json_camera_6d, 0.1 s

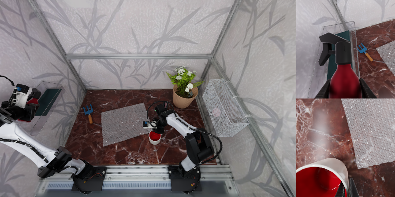R 38 235 884, -42 59 69, -5 -77 63, 8. L -556 32 581, -20 -25 95, 93 25 26, 44. Camera 939, 0 -62 -78
{"right": {"position": [0.038, 0.235, 0.884], "rotation": [-0.906, -0.227, -0.358, -0.055, -0.775, 0.630], "gripper": 0.008}, "left": {"position": [-0.556, 0.032, 0.581], "rotation": [0.305, -0.934, -0.186, 0.931, 0.252, 0.264], "gripper": 0.044}}

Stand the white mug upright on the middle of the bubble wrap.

{"right": {"position": [0.002, 0.200, 0.894], "rotation": [-0.895, -0.308, -0.322, 0.057, -0.796, 0.603], "gripper": 0.000}, "left": {"position": [-0.518, 0.038, 0.581], "rotation": [0.281, -0.943, -0.179, 0.943, 0.236, 0.236], "gripper": 0.000}}
